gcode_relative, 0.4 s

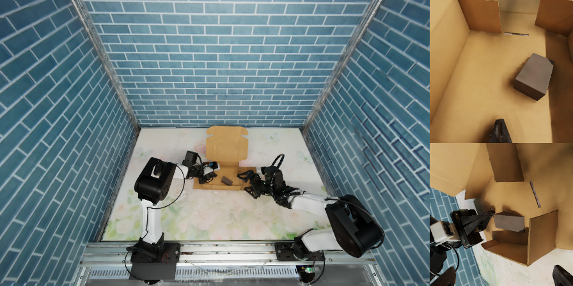R 290 -87 83, 47 69 -55, -32 -45 -84, 91. L 368 53 15, 15 -81 -57, -99 -16 -4, 0. Camera -121 66 888, 64 -1 -77, -1 -100 1

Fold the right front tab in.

T1 G91 G1 X27.5 Y-4.5 Z-1.0 A0.2 B0.1 C0.0 S92.2
T2 G91 G1 X0.0 Y-0.4 Z-0.1
